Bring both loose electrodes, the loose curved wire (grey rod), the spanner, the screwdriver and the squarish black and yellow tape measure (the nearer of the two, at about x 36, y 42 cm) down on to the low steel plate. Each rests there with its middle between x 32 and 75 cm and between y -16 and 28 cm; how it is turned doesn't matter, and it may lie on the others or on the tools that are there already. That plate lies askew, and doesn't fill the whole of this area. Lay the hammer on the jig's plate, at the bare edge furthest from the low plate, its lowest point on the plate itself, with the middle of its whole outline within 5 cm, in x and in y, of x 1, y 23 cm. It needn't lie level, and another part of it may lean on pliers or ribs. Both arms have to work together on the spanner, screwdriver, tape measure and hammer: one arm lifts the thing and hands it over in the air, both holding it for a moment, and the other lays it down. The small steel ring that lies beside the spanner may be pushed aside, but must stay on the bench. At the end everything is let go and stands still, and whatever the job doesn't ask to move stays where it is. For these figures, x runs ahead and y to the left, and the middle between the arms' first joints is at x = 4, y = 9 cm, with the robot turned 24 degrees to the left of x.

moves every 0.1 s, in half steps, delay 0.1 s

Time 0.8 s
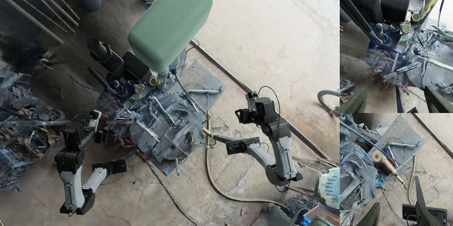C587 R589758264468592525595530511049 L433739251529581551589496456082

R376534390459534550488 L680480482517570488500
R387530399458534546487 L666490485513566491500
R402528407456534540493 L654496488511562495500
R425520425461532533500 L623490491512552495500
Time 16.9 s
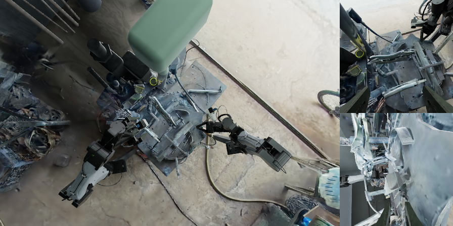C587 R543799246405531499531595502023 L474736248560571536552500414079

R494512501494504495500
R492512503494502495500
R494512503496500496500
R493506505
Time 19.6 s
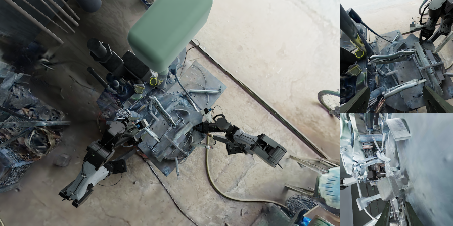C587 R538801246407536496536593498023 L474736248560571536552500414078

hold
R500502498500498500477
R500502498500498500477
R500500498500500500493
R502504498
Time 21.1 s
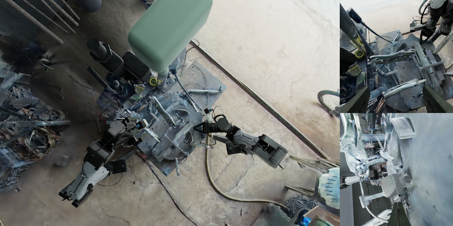C587 R539800246406534497534594499003 L474736248560571536552500414078

R535482539475512512498
R535482533464508515498
R527488515469504511498
R518496498475498506498
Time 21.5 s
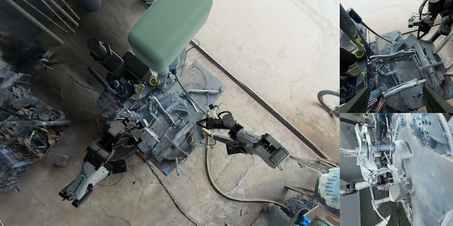C587 R543797253404528503528596491003 L474736248560571536552500414078

R511498489484496505498
R509496493488498503498
R509498495488500503498
R508498497490500503498
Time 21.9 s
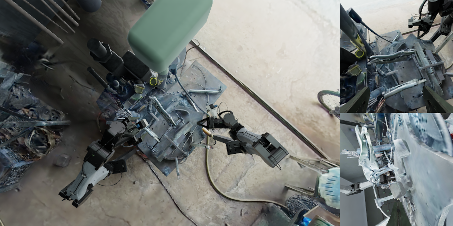C587 R544797253404527501527595486003 L474736248560571536552500414078

R506498497492500501498
R504498498
hold
hold
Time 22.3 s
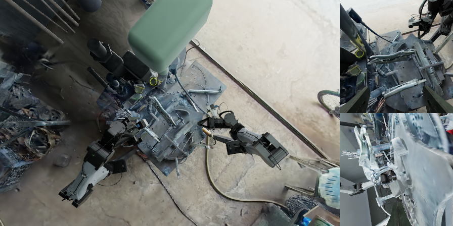C587 R545797252404526499526595482003 L474736248560571536552500414078

hold
hold
hold
hold
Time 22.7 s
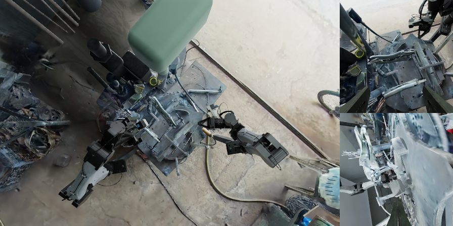C587 R545797252403526499526595482003 L474736248560571536552500414078

hold
R512498517488502505498
R525496534473502510498
R545500560449504513498
R555502575430500518498
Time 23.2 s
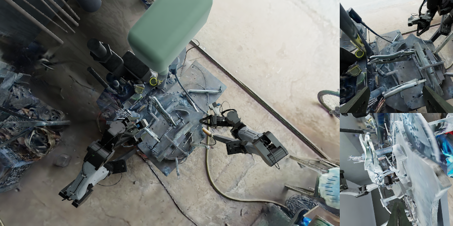C587 R550798258403524502522593469003 L474736248560571536552500414078

R559512602422508519498
R562526616418514517498
R559552620421522507498
R555568624428528499498
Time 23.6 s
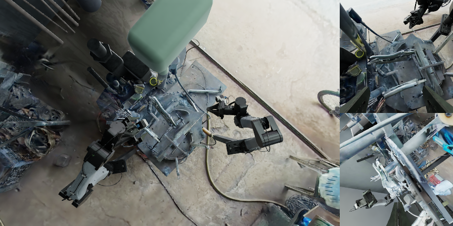C587 R562804278402520508508571430003 L474736248560571536552500414078

R549586625440532493498
R546600629449536485498
R545618627456536476498
R545630625461538466498
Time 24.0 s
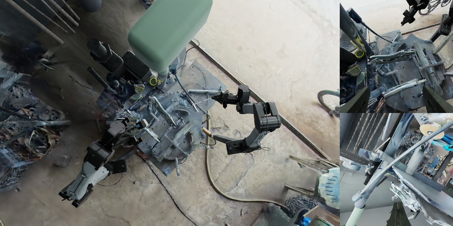C587 R570820297406530517497542409003 L474736248560571536552500414078

R545642621468536457498
R548652617470534451498
R544662609473530445498
R543668600473526441498
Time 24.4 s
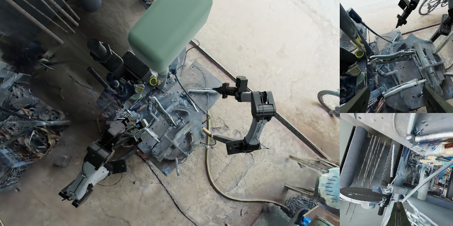C587 R577842314418553522490524403003 L474736248560571536552500414078

R542670592473524439498
R542670586475522440498
R536656572479520444498
R527642557480518450498
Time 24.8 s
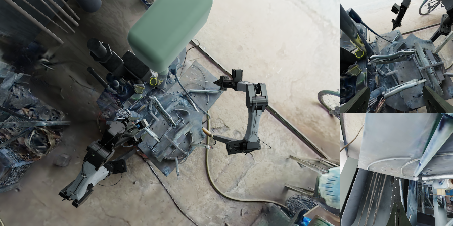C587 R584866327439577519484511402003 L474736248560571536552500414078

R519612538486514461498
R513590529491512467498
R507560515494508477498
R501538506497504486498
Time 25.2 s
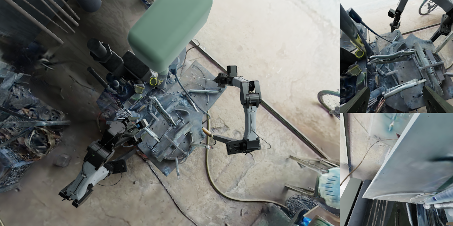C587 R587879332452586517479507402003 L474736248560571536552500414078

R496528498497502490515
R492524497499500492515
R492524497499500494511
R490524495499500494500
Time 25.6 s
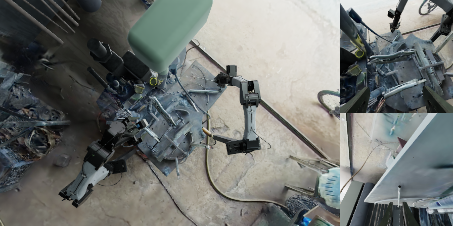C587 R588880333455587517478508403016 L474736248560571536552500414078

R493520493
R496514496
R500506502
R502500504
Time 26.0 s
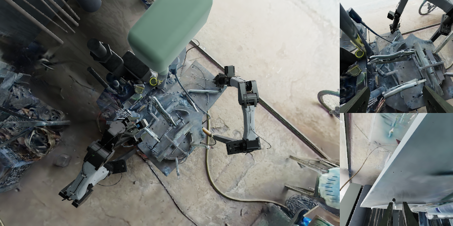C587 R587883332456589516479507403016 L474736248560571536552500414078

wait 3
R508484499
R516470495502498502500
R503450484508480501500
R484426480516462501500
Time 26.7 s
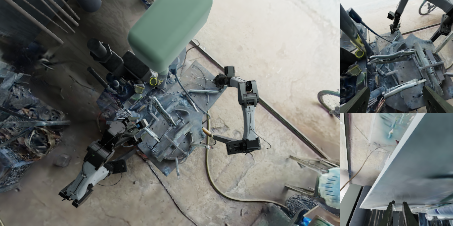C587 R587884328457589513480505402016 L474736248560571536552500414078

R467384485532440503500
R453358482542424506500
R439346468549412509500
R432348456551404509500
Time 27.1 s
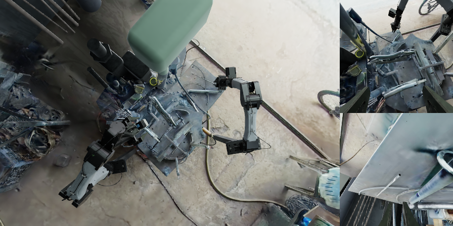C587 R584868325453588513509519402016 L474736248560571536552500414078

R433354444553402509500
R433358440555402509500
R433358438557404511507
R434360436557404513507
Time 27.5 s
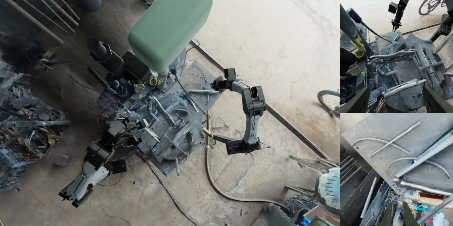C587 R574849316446584509549541423019 L474736248560571536552500414078

R434362432559406515508
R434364428561406518505
R435368422562406520508
R435372420562408522506
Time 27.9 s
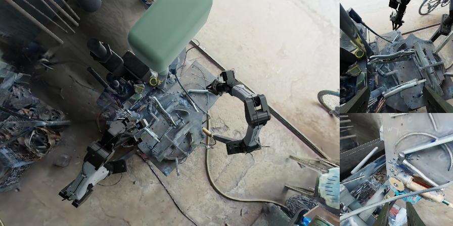C587 R564830307438578505572559464029 L474736248560571536552500414078

R436376414564408524508
R438380410564408524506
R439386404562408526508
R441390400562410526506
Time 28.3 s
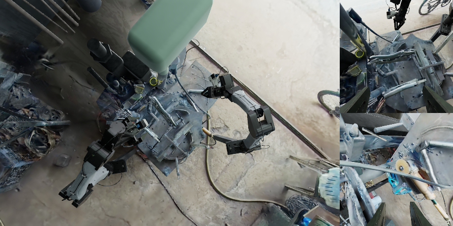C587 R555815297432573498573568509038 L474736248560571536552500414078

R443398396562410528508
R446404393562410528506
R448414391562410528508
R450420391560408526506
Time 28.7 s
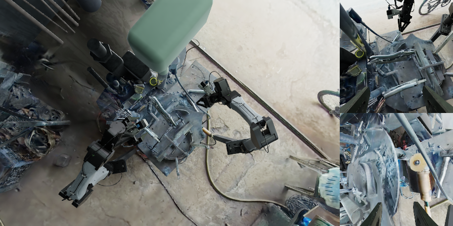C587 R545802283429569487552565556048 L474736248560571536552500414078

R452428391560408526505
R449428401562408528500
R448430409564410528500
R452436411566410528500
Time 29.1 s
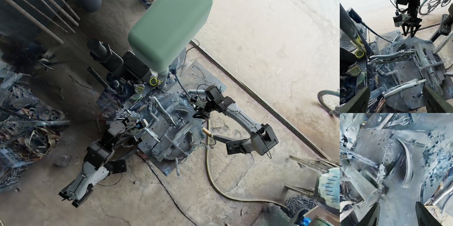C587 R537795265434570471515550585054 L474736248560571536552500414078

R458452416566412522500
R461466420567414518500
R464480428569414514500
R468492435569416512500
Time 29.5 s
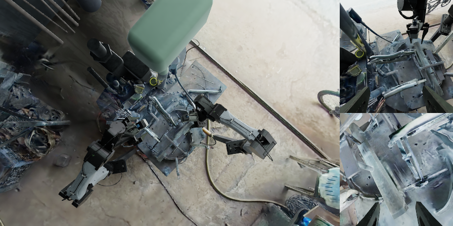C587 R529791248447576463466521592054 L474736248560571536552500414078

R469504447568422508500
R472516455564430506500
R475526470554444503500
R478530478544454502500
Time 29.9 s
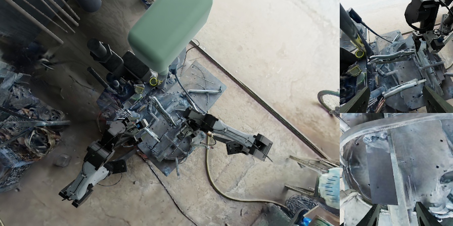C587 R524794238458586470433494574054 L474736248560571536552500414078

R475530490530472503500
R476528494518484504500
R486516497508492503500
R496508496502494502500
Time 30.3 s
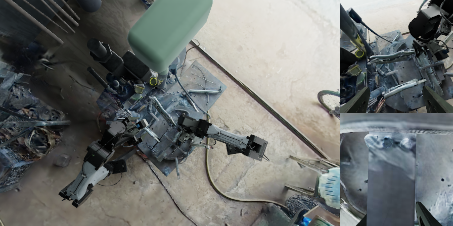C587 R520799237461589476426485566054 L474736248560571536552500414078

R500500496500494502500
R501498494500494502500
R503500494500494502500
R503498494500494502500
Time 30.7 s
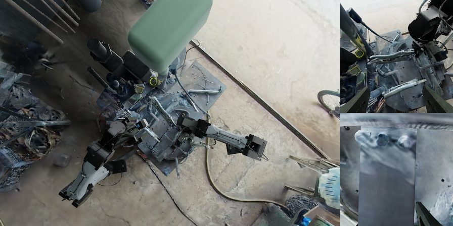C587 R520799237461589477426484565054 L474736248560571536552500414078

R503498494
R503498494
R503498494
R503500494
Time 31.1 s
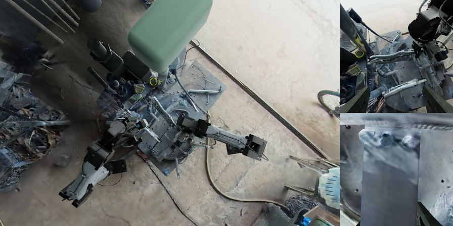C587 R520799237461589477425484564054 L474736248560571536552500414078

R503498494
R503500494
R503500494
R502500496
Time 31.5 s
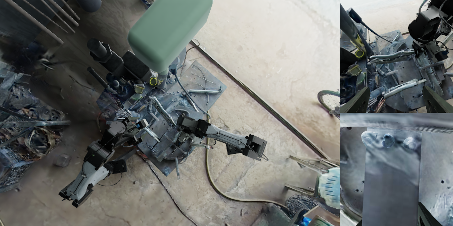C587 R520799237461589476424484563054 L474736248560571536552500414078

hold
hold
hold
R500498500500500500491
R500496500500500500491
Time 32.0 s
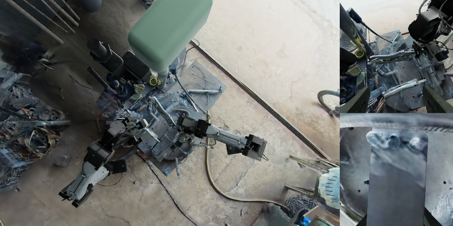C587 R520800236461589475424484563051 L474736248560571536552500414078

R500496502500500500495
R498496502
hold
R498496502
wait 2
R498496502
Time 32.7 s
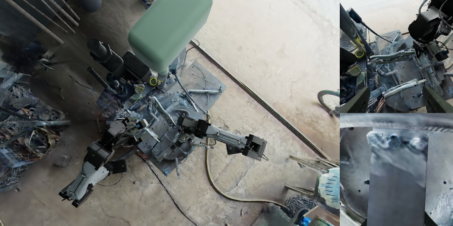C587 R520800236461589475424485563046 L474736248560571536552500414078

R498496502
R496496502
R498500502
R498504502
R498508502500500498500
R500512500
R500514500498500496500
R500518500
R500516500
R500516500
R500516500
R500516500
R500516500
R500514500
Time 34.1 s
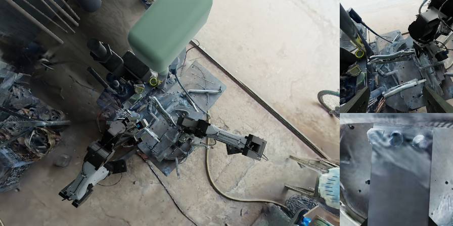C587 R520801236463589475424486563046 L474736248560571536552500414078

R498508502
R500506502
R500506502
R502504502
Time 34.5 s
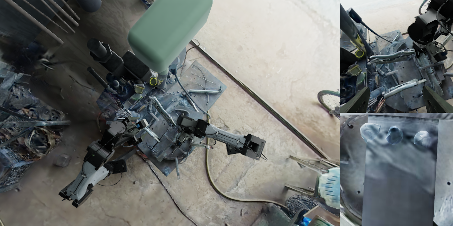C587 R520801236463589474424487563046 L474736248560571536552500414078

R502504502
R502504502
R502504500
R502504500
R502504500
R502504502
R502504500
R502504500
R502506500
R502506500
R504508500
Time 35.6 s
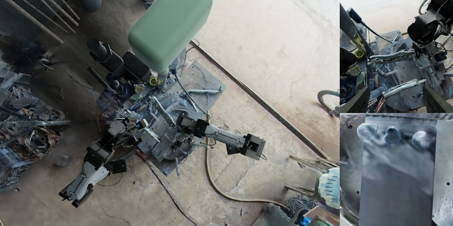C587 R520802236463589474424486563046 L474736248560571536552500414078

R504506498
R504504500
R504504500
R504504500
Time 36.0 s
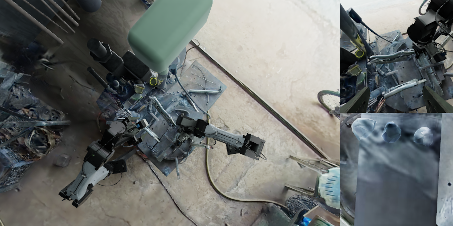C587 R520802236463589474424486563046 L474736248560571536552500414078

R504504500
R504504500
R504504500
R504504500
R504504500
R504504500
R504504500
R504502502
R504502502
